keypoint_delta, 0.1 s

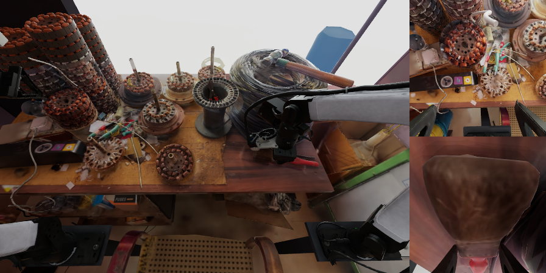R 272 525 296, 16 99 2, 20 -5 98, 47. L -420 245 295, -1 88 48, 100 2 -2, 92. Camera 549, 0 81 59, 100 -1 0

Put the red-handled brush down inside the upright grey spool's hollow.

R503466492492501554476504467 L500500500500499500500499500
